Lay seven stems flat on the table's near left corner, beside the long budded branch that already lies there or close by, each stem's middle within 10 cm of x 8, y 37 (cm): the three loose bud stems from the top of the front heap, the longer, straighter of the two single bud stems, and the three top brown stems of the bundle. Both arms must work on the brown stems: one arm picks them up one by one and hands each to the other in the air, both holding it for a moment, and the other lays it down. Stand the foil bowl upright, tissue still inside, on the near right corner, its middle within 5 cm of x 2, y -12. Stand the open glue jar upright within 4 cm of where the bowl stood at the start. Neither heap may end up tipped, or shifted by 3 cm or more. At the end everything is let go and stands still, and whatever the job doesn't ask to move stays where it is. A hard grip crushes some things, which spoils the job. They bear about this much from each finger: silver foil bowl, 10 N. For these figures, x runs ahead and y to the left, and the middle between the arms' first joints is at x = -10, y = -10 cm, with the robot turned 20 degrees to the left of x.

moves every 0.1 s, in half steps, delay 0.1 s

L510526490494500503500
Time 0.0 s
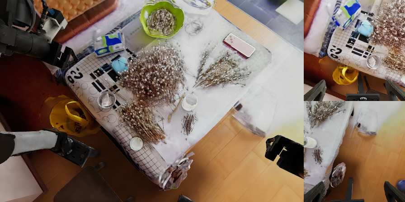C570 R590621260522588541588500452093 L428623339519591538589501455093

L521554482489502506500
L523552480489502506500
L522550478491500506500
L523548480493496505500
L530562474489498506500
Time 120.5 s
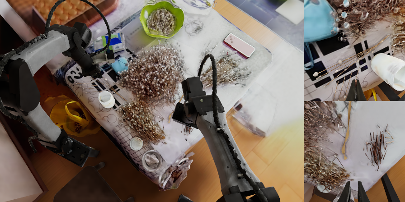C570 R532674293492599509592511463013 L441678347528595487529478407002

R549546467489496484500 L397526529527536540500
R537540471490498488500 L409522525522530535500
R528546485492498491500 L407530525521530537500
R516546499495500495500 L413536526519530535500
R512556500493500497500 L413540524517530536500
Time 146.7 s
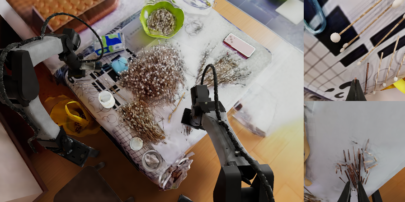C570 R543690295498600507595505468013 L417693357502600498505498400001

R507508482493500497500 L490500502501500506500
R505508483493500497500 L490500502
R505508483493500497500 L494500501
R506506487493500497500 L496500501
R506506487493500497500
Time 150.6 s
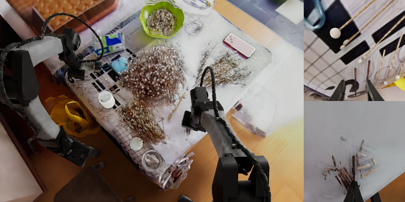C570 R544695293499600500595501468001 L416693357499600498505498400034

R500492500
R498460500 L504470499
R496428503 L508440501500498498500
R485404509505502503500 L528428499498490490500
R474396513508502509500 L547424500499484484500
R465402508504504511500 L563430491498478476500
R451416509503506518500 L576438482495476472500
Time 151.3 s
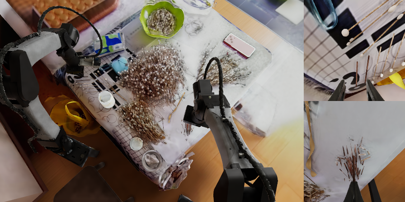C570 R544680296498600505594504467001 L418687358503600497510496401034

R437426509502506522500 L582444481493476471500
R427428513505506526500 L582446483493474471500
R445448508504506520500 L563452489496480476500
R439452513504508522500 L563452489494480477500
R433454514504508524500 L567450488494478477500
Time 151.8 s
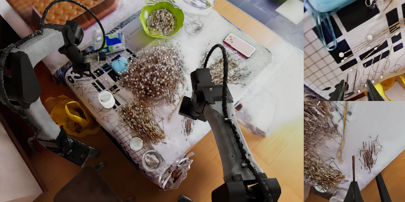C570 R535668299488599508592514464001 L429683355516598492522489403034

R421442524507508527500 L577444488493476473500
R434458520506506523500 L565452488494482479500
R431470521504508524500 L564450484492480477500
R422482520502508524500 L566446484489478475500
R408476529505508528500 L574440481489476474500
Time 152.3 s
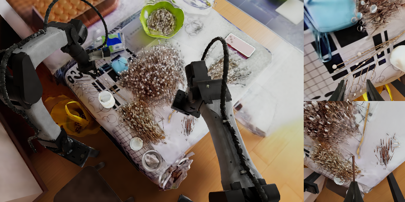C570 R525659303477596514589526462001 L438679353526596488532480407034

R425484526504506524500 L560446485492482477500
R424494528504508524500 L562444483490482477500
R417502533505508526500 L564440482488480478500
R400500540509508529500 L571436479485480474500
R415500538509506525500 L560444481490484479500
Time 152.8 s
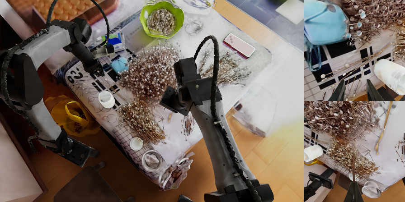C570 R513655305468593517584536460001 L446676351536592485539471413034

R416498542511506525500 L557442478486484478500
R412500544511508525500 L559438475484482479500
R399502549511508526500 L568432473482480477500
R414502540510504523500 L557440478486486480500
R415502550511506525500 L557438476484484480500
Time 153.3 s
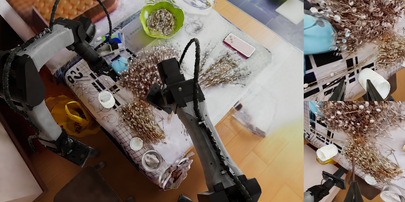C570 R497655309458588522578547459001 L455671348546586479545457422034

R418502562513508528500 L556434474482484479500
R405504570516508530500 L563430468478482478500
R405512580516508534500 L574420460471480475500
R410514587517508536500 L581412453465478474500
R436508573516506530500 L563424464473482476500
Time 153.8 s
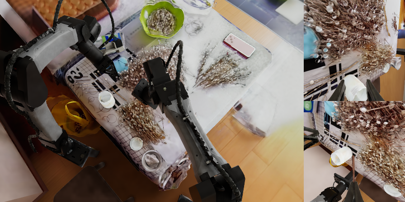C570 R485658318449581529569559457001 L464664343555579473549443434034

R457498553512504522500 L562420460469482477500
R469488532511500516500 L563416456466480478500
R474488525510498512500 L574416448460480479500
R477492520508498511500 L580422445458482479500
R479494518508498509500 L561434454467486484500
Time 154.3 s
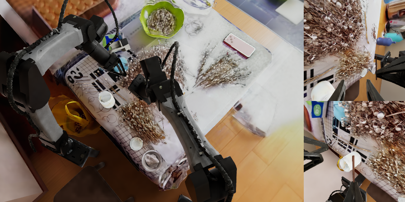C570 R482659322445577532564564457001 L475657337565567464550427454034

R479494518506498509500 L549458467476490488500
R481496518505498507500 L539476477482492493500
R481496518505498507500 L537490479487494494500
R480498516505498507500 L535498479489496496500
R482502513505498507500 L531500482491498496500
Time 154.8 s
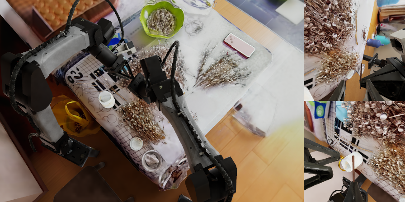C570 R482658323445576533564564458001 L480657333567563460552422465034

R482504513505498507500 L528496487495500495500
R482504513505498507500 L525498489495500495500
R482504513503496506500 L522502488495500495500
R482504511503496506500 L522506488495500495500
R482504511503496506500 L522508488495500497500
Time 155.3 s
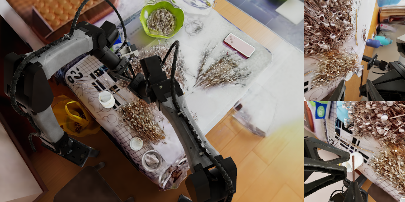C570 R482657323445576534563565458001 L482659331566563459553422467034

R482506511503496506500 L521500490495502495500
R484506511503496506500 L517496493497502494500
R482506511503496506500 L515494493497502494500
R482506511503496506500 L515492493497502494500
R482506511503496506500 L515494491497502494500
R482506511503496506500 L513492492497502494500
R484506511503496506500 L513492492497502494500
R484506511503498506500 L513492492495502495500
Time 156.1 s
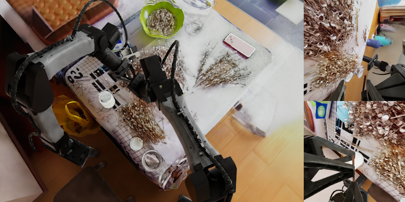C570 R481658323444576533563565458001 L483660331566563459553422467034

R487502508505498505500 L513492492495502495500
R489496508505498503500 L513492492495502495500
R489498506 L513492492495502495500
R491500504 L513492492497502494500
R491500504 L513492492
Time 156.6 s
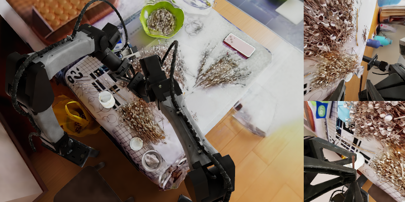C570 R481658324443575534563566459001 L483660331567562459553422468034

R491500504 L509492494
R491500504 L508494497
R491500504 L506494499
R491500504 L506494499
R492500503 L506494499
R496500503 L506494499
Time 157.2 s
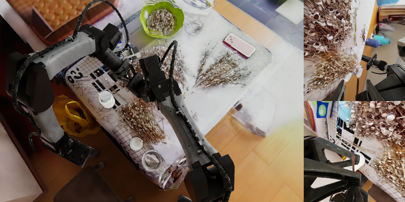C570 R480658324443575534563566459001 L484660330567561458552421468034

L506494499
L506494499
L506496499
L504496499
L502496500
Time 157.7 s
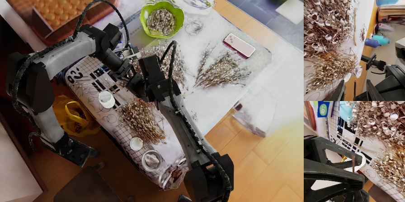C570 R480658324442574534563567460001 L485660330567561458552421468034

hold
hold
L502496500500500500495
L502496500500500500495
L500498500500500500494
L500498500500500500494
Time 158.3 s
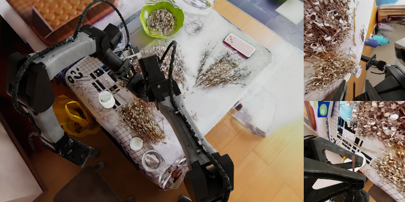C570 R480658324442574534563567460001 L485660330567560458552420469029

L500498500500500500494
L500498500500500500494
L500498500500500500494
L500498500500500500494
L500498500500500500494
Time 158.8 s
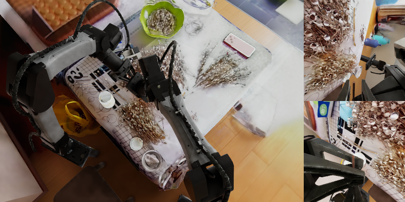C570 R480658324442574534563567460001 L485660330568560458551420469018

L498498502500500500494
L498498502500500500495
L498498500500500500495
L498500500500500502495
L500500500500500500495
